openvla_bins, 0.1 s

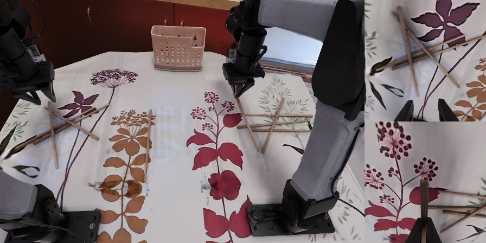R 168 -88 617, 0 64 77, 99 -11 9, 6. L -356 -60 523, -7 56 82, 95 -22 23, 32. Camera 545, 2 -58 -82

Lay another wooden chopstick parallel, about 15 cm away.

125 130 128 128 128 128 0 125 129 129 127 127 127 91
